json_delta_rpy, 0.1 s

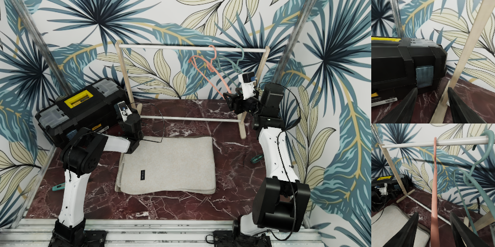R 453 -276 345, 84 50 -21, 51 -86 -2, 55. L 552 204 124, 88 46 -9, 47 -88 10, 56. Camera -144 -86 884, 63 -1 -77, 0 -100 1

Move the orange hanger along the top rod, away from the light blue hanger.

{"right": {"position": {"x": 2.4, "y": 1.8, "z": -1.2}, "rotation": {"roll": 0.1, "pitch": -0.1, "yaw": 0.0}, "grip": 0.63}, "left": {"position": {"x": -0.6, "y": 0.9, "z": -3.6}, "rotation": {"roll": 0.0, "pitch": 0.0, "yaw": 0.9}}}
